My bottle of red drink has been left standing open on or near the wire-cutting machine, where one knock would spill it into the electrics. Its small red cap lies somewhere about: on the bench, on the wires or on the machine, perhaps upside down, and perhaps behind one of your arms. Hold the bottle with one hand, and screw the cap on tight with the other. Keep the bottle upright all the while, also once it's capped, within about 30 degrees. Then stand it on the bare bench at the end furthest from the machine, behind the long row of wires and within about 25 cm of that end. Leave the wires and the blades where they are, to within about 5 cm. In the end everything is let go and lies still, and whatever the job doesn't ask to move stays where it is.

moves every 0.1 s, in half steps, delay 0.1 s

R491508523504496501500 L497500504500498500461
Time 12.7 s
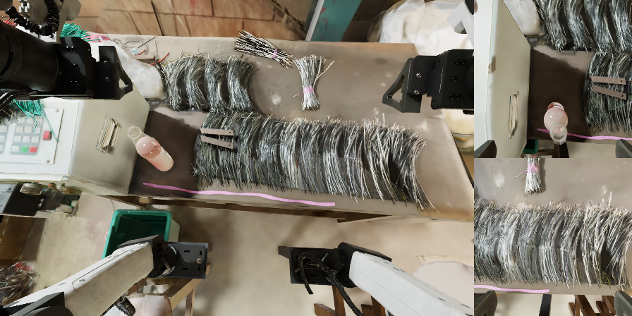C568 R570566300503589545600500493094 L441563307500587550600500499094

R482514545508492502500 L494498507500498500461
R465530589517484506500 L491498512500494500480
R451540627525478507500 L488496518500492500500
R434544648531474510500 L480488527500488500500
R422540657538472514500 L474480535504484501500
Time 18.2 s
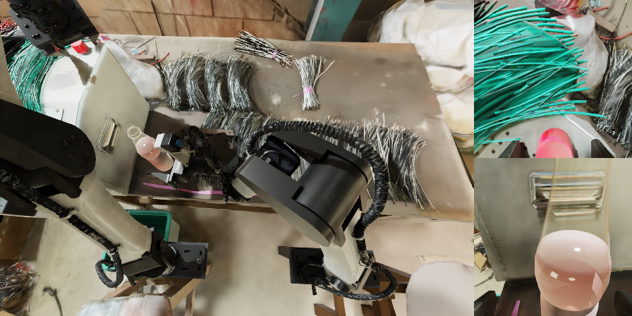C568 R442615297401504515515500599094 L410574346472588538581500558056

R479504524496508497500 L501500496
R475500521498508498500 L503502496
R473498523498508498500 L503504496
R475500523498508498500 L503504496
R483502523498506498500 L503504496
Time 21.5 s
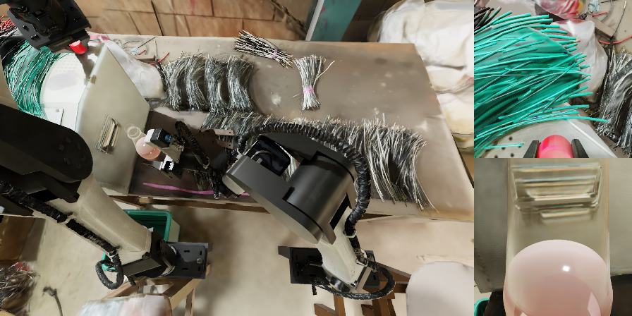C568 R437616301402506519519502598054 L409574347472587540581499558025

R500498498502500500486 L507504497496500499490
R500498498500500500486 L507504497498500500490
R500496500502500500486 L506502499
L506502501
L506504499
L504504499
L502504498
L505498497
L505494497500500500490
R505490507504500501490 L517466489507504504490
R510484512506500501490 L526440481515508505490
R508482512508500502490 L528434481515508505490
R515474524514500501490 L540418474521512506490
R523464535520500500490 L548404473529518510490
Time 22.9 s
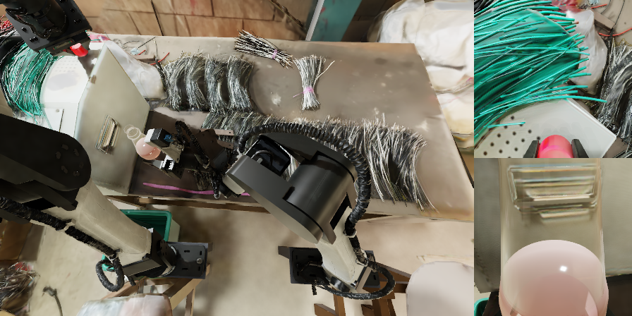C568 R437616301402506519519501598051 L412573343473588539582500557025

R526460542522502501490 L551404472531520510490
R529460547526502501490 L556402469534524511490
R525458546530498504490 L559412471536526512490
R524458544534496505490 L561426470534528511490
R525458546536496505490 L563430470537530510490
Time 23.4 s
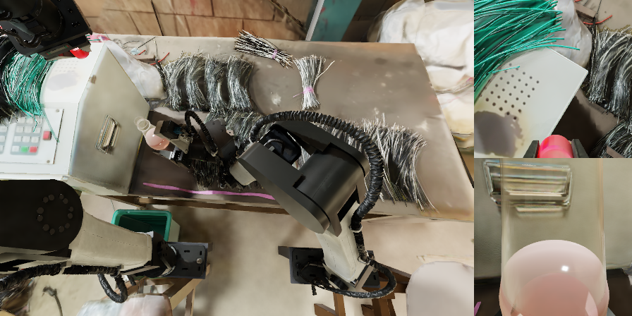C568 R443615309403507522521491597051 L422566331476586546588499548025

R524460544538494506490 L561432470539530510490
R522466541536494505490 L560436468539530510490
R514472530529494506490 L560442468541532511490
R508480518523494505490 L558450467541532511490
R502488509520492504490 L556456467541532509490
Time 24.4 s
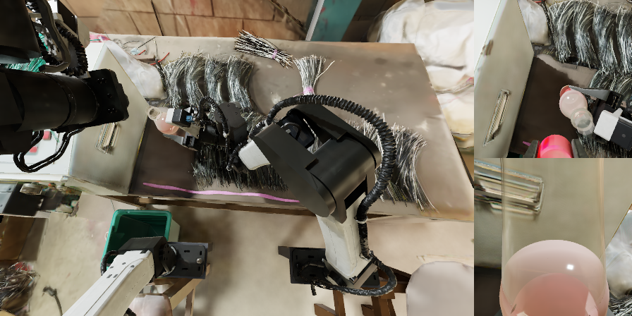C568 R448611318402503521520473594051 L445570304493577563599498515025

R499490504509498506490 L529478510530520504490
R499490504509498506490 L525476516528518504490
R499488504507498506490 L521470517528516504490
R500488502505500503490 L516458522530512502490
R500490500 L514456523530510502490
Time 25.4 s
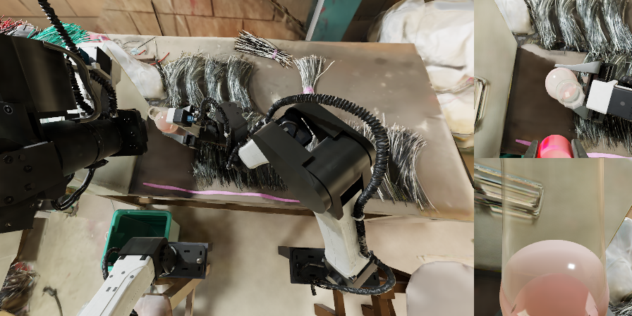C568 R448610319402499520519470593051 L450579298499576564600499503025

L511456525528508502490
L509450526528506502490
L508448528528506502490
L506446528526506501490
L506448528526504501490
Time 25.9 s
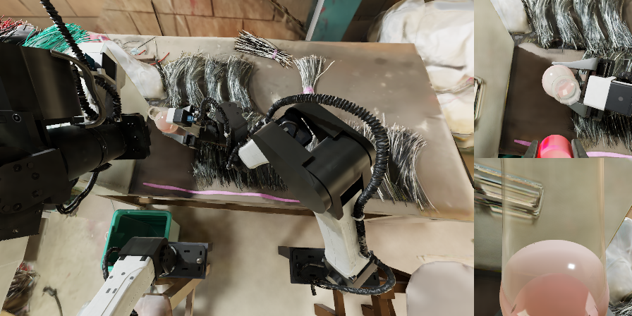C568 R448610319402499520519470593051 L451580298500576565600499501025

L506448528526504501490
L505448526526504501490
L501454523522502501490
L500464518516500499490
L501474515510500500490
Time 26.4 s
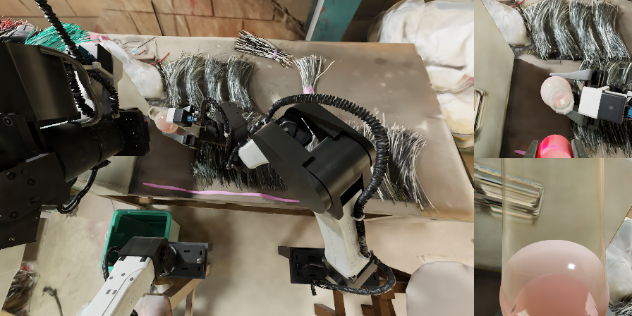C568 R448610319402499520519470593051 L452577300501571570600500499025

L500482508506500499490
L501490504
hold
hold
hold
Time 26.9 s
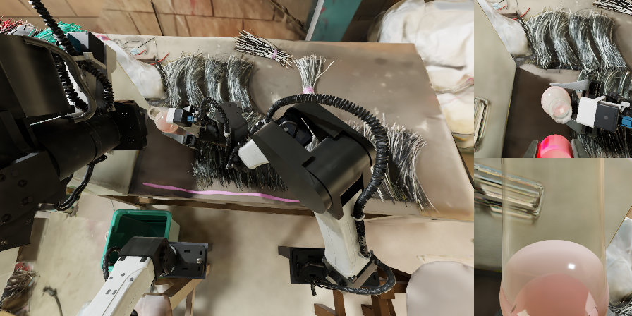C568 R448610319402499520519470593051 L452573301501568574600499499025

hold
hold
L500504500
L500504498
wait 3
L502504502500500502490
L504504509
L506508520503498505490
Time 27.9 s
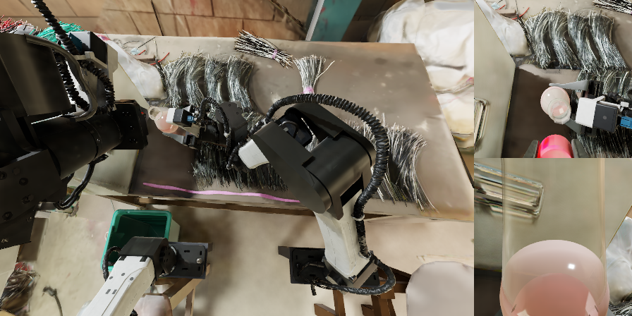C568 R448610319402500520519470593051 L453574301502568573600499498025

L504508527505494507490
L500506531507492508490
L493510525505490507490
L490514520503488505490
L490518518503490505490
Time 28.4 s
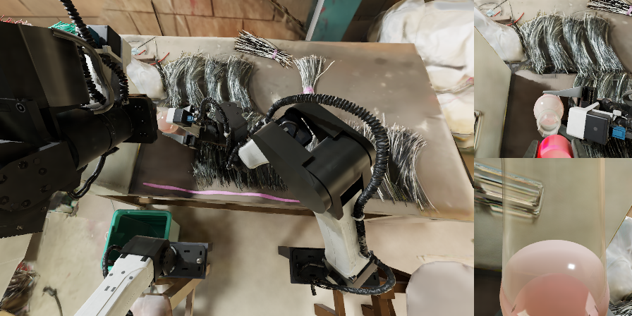C568 R448610319402500520519470594051 L456574305502567574600502495025

L492524521501490504490
L490528518501490504490
L489532514499492504490
L488532510499492504490
L488528508497492504490
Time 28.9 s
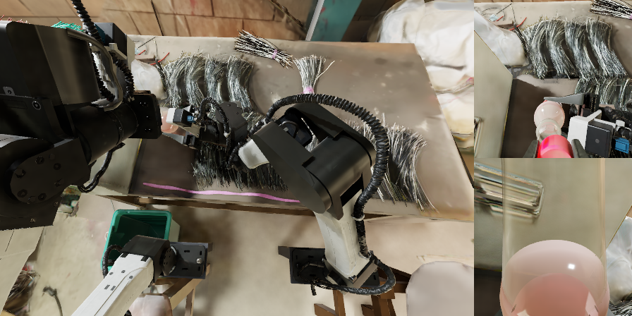C568 R448610319402500520519470594051 L456574307500565576600504497025

L489524506497492504490
L489522506497492504490
L489522504498492502490
L489520504500492502490
L491520504498494502490
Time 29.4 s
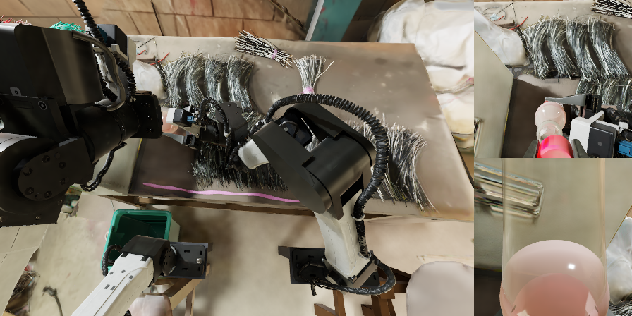C568 R448610319402500520519470594051 L456575308499565576600504497025

L491518502498494502490
L494510501
L496506501
hold
hold
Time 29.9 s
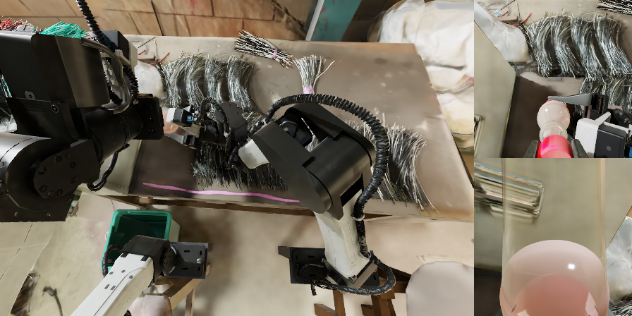C568 R448610319402500520519470594051 L455577308497566575600505500025

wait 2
L500504500
L500506502
L499512506
L498514508
L499512506
L499512506
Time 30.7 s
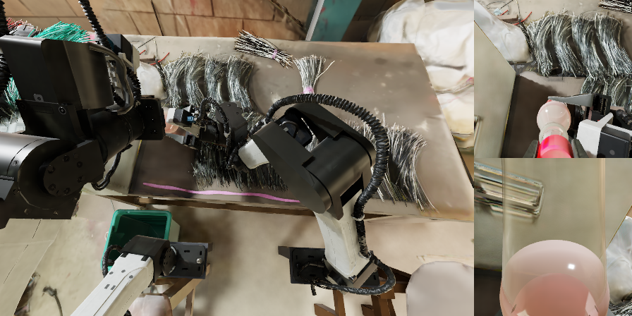C568 R448611319402500520519470594051 L454579309496566575600505501025

R498496500 L501514506
R498494500 L501514506
R500494500 L503512505
R500494502 L503510505
L504506503
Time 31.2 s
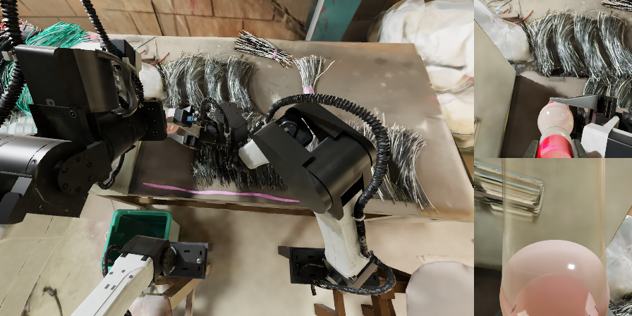C568 R448611319402500520519471594051 L454582310495566575600506502025

L504506503
L504506501
L504506501
L504506501
L504506501
L502506500
L502504500
R500496500 L502504498
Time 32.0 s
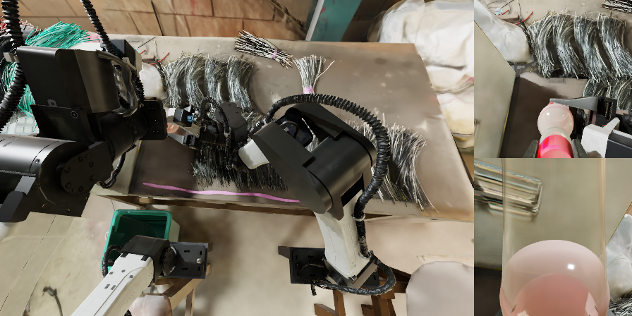C568 R448611319402501521520471594051 L454582310495565575600505502025

R500494500 L502504498
R498494500
R498494500
R498494500
R500494500
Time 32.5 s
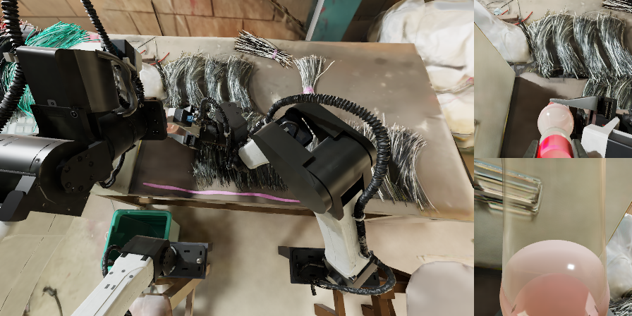C568 R448611319402501521520471594051 L454582310496566575600505501025

R500494500
R500496500
R498496500
R498494498
R498496500
R500496500
R500496500
R500496500
R498496500
R500496500
R500496500 L500502498500500500522
R500496500 L500502498500500500522
L498500500500500500515
R500508502 L496488501
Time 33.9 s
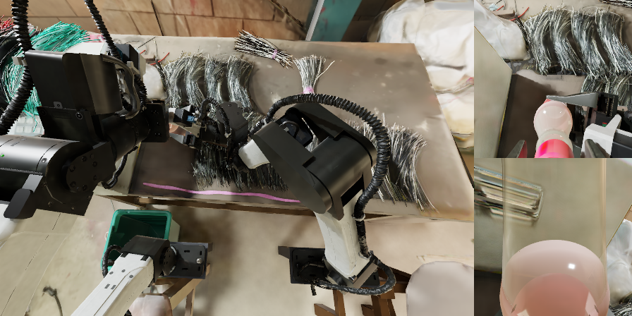C568 R448609319402499520520469593051 L455584310497567574600505500045

R500508502 L496486501
R500508502 L496486501
R500508502 L496486501502496500500
R500508502 L496486501502494498500
R500508502 L496486499499476485500
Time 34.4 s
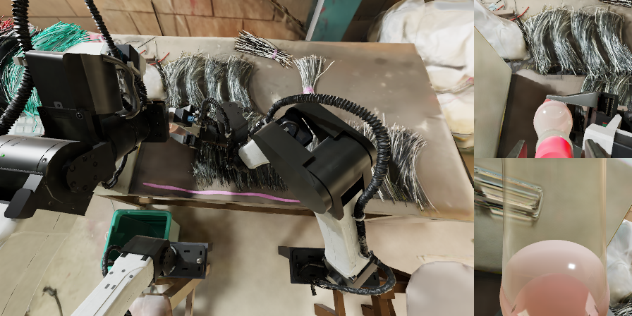C568 R448609319402498520520469593051 L455584310497567574600505500046

R500508502 L496486499496458473500
R502508502 L494486499494438462500
R500510502 L493490494491428455500
R502510502 L489492492490420451500
R500508502 L486494489488414449500
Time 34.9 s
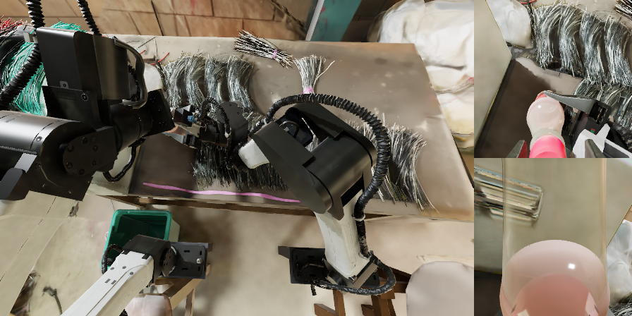C568 R448609319402499520520469593051 L455582310492572569596488524046

R502506502 L486496487488412449500
R500504500 L487500485486412450500
L487502483486412450500
L487504483486414450500
L489506483485414452500
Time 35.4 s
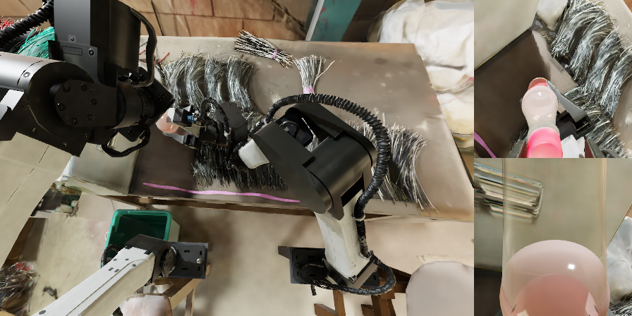C568 R448610319402500520519470593051 L455581310486581557565465567046

L489510483484416450500
L491512484482416447500
L493514482480416447500
L500512482480418447500
L502514482480418447500
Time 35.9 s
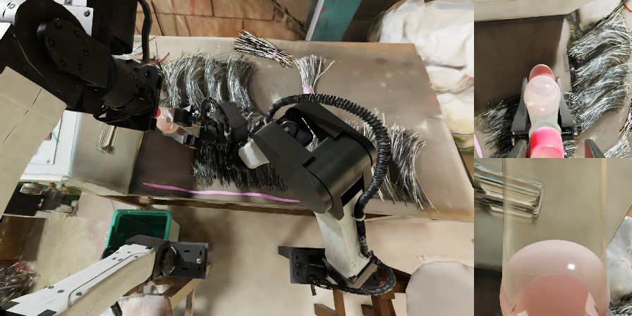C568 R448610319402500520519470593051 L453581310487589544514458590046

L502514480483430456500
L504512480483444462500
L504510482487464475500
L503506484489478485500
L501508486489486494500
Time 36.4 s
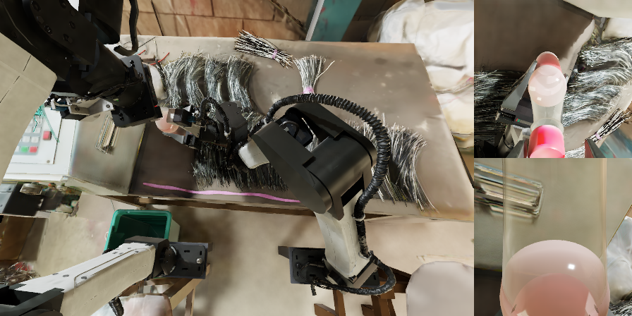C568 R448610319402500520519470593051 L453582310496593536473464589046

L500506488491492496500
L500506488492494498500
L499506487492496498500
L498506489494496501500
L499504494
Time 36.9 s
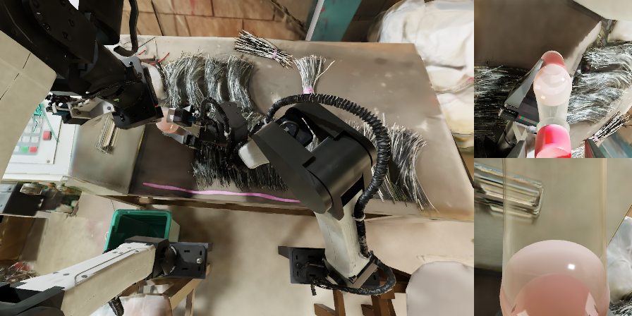C568 R448610319402500520519470593051 L453582309497594534468467589046

hold
hold
hold
hold
L498500502500500500468
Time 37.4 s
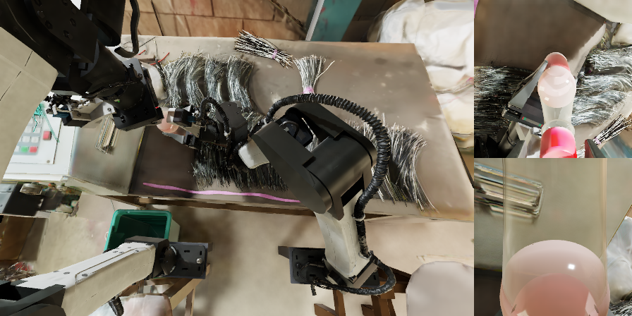C568 R448610319402500520519470593051 L453583308496595532467469589046

L499498504500500500468
L499500504500500502483
L502500502500502500490
L500500502502500500490
L500500502502500500490
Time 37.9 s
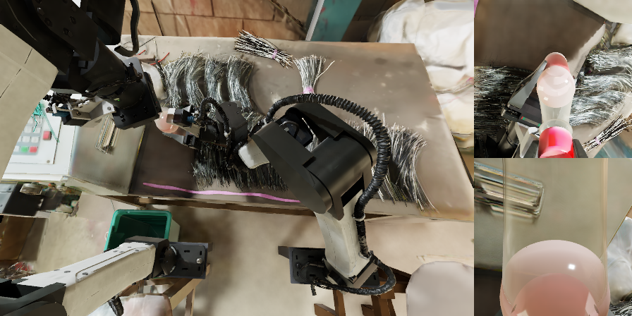C568 R448610319402500520519470593051 L453583308496595532467469589025

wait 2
L499502504
L499506504
L497510504499540514490
L498512502496580528490
L499516504494614540490
L499518504495630546490
L501522504494640550490
L500522502491646551490
